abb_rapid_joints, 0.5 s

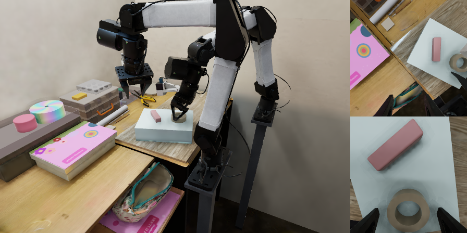R joints 50 111 83 -48 11 38, 219 121 87, 27 13 -95, 39 -92 -1, 84. L joints 5 81 78 -75 13 44, 273 284 206, 26 -15 -96, -47 -88 1, 46. Camera -251 718 489, 55 -68 -48, -77 -63 0
T_ROB_R: MoveAbsJ [50.5,111.0,83.3,-48.2,10.7,38.1], vmax, fine, tool0;
T_ROB_R: g_MoveTo 83.6;
T_ROB_L: MoveAbsJ [5.3,80.6,77.6,-75.0,12.7,43.9], vmax, fine, tool0;
T_ROB_L: g_MoveTo 46.3;

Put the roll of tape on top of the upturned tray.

T_ROB_R: MoveAbsJ [50.5,107.9,87.0,-56.6,11.3,38.4], vmax, fine, tool0;
T_ROB_L: g_MoveTo 47.0;
